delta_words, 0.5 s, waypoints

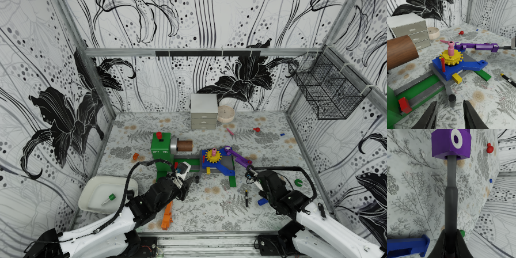R 335 787 358, 24 68 70, 46 -71 53, 13. L -20 715 346, 59 37 72, 77 0 -63, 31. Camera 884, 0 77 64, 100 0 0

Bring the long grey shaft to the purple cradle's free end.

R left 11 down 2 away 9 tipaway 0 close 13 L right 0 tipaway 0 close 1
